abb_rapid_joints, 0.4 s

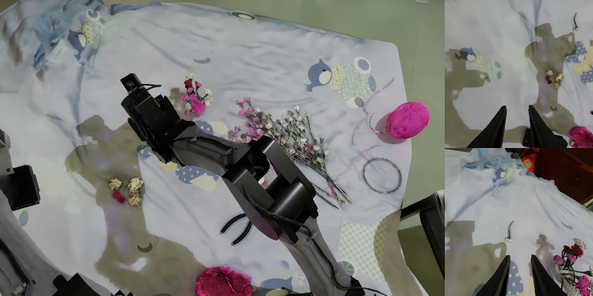R joints 43 130 94 -1 22 1, 483 169 82, 78 23 -58, 41 -89 20, 35. L joints 42 79 76 -67 10 26, 239 383 202, 34 9 -94, 25 -97 0, 36. Camera -27 33 886, 43 -3 -90, -8 -100 0
T_ROB_R: MoveAbsJ [43.3,130.5,93.7,-0.7,21.9,1.0], vmax, fine, tool0;
T_ROB_R: g_MoveTo 34.6;
T_ROB_L: MoveAbsJ [42.5,79.5,76.1,-67.3,10.4,26.4], vmax, fine, tool0;
T_ROB_L: g_MoveTo 36.4;

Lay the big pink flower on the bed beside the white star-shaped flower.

T_ROB_R: MoveAbsJ [36.4,110.9,74.2,-8.4,19.2,-36.8], vmax, fine, tool0;
T_ROB_R: g_MoveTo 45.3;
T_ROB_L: g_MoveTo 36.8;
